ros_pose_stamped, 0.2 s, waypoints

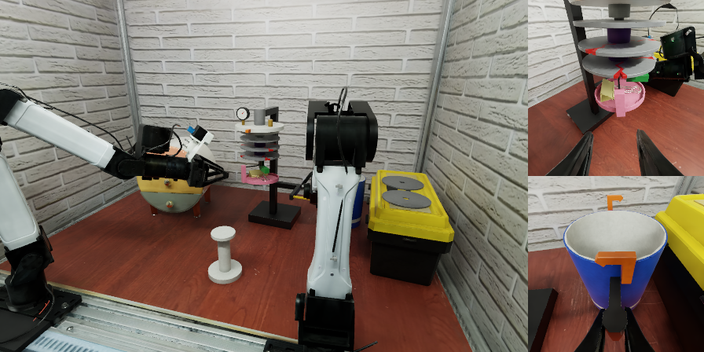R 468 -310 124, 89 -21 -41, -22 -97 0, 18. L 331 0 222, 59 -78 -22, -80 -60 0, 45. Camera -350 -300 462, 92 24 -32, 25 -97 0
right_pose: {position: {x: 0.4681, y: -0.3097, z: 0.1243}, orientation: {x: 0.834, y: -0.093, z: 0.540, w: 0.063}}
right_gripper: {position: 0.0179}
left_pose: {position: {x: 0.3306, y: -0.0001, z: 0.2223}, orientation: {x: 0.699, y: -0.347, z: 0.559, w: 0.280}}
left_gripper: {position: 0.0447}

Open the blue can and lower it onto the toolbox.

right_pose: {position: {x: 0.4726, y: -0.3088, z: 0.1255}, orientation: {x: 0.835, y: -0.093, z: 0.539, w: 0.059}}
right_gripper: {position: 0.0000}
left_pose: {position: {x: 0.3308, y: 0.0001, z: 0.2225}, orientation: {x: 0.699, y: -0.347, z: 0.561, w: 0.277}}
left_gripper: {position: 0.0445}
